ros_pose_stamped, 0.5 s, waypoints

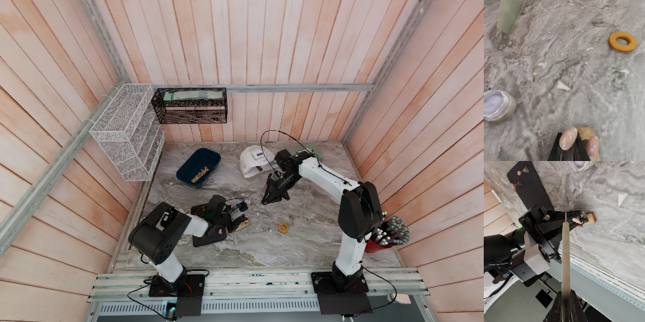R 265 -33 157, -33 66 -68, -23 -75 -62, 7. L 253 46 29, 27 -79 -55, -95 -32 -1, 10. Camera -113 62 871, 64 -1 -77, -2 -100 0
right_pose: {position: {x: 0.2653, y: -0.0334, z: 0.1566}, orientation: {x: -0.915, y: 0.049, z: 0.197, w: 0.348}}
right_gripper: {position: 0.0070}
left_pose: {position: {x: 0.2531, y: 0.0465, z: 0.0292}, orientation: {x: 0.714, y: -0.515, z: 0.387, w: 0.274}}
left_gripper: {position: 0.0099}

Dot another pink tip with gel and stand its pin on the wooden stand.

right_pose: {position: {x: 0.2648, y: -0.0333, z: 0.1571}, orientation: {x: -0.914, y: 0.044, z: 0.196, w: 0.353}}
right_gripper: {position: 0.0000}
left_pose: {position: {x: 0.2464, y: 0.0510, z: 0.0213}, orientation: {x: 0.719, y: -0.515, z: 0.379, w: 0.271}}
left_gripper: {position: 0.0000}
